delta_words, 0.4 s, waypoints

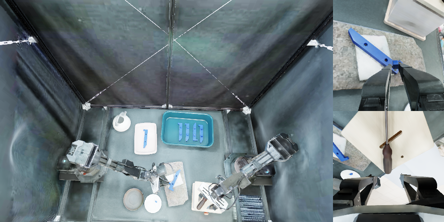R 215 1084 10, -25 93 -27, 73 0 -68, 46. L 34 1179 118, 79 59 -16, 12 -41 -90, 8. Camera 1258, 2 89 45, 100 -2 0

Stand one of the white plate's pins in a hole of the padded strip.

R right 0 open 1 L right 24 down 8 away 29 tipaway 14 cw 6 tipright 12 close 6
